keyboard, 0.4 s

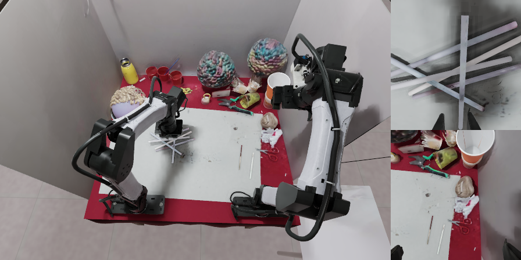R 284 558 392, 1 88 48, 100 0 -2, 92. L -109 801 390, 0 100 0, 100 0 -3, 20. Camera 877, -1 89 47, 100 1 0

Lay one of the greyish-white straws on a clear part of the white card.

L> d6 f39 s1 x1
